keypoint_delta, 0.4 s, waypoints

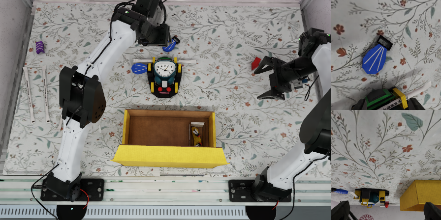R 321 766 344, -52 86 0, -1 0 -100, 91. L 0 769 516, 43 85 30, 90 -36 -25, 45. Camera 867, 1 95 31, 100 -1 0

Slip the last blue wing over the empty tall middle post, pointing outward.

R500500500500499504500500495 L513500514502499502509471552
